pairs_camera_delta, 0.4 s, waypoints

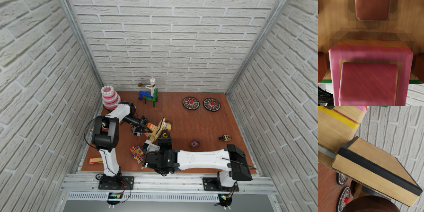R 34 163 723, 4 -60 80, -10 -80 -59, 51. L -47 146 812, 89 45 8, 23 -59 77, 31. Camera 889, 1 -62 -79

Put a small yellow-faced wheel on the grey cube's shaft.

R: position x=+2 y=-3 z=+4 rotation rx=-1.2 ry=-1.3 rz=+1.5 grip=-41 | L: position x=+0 y=+0 z=+0 grip=-31
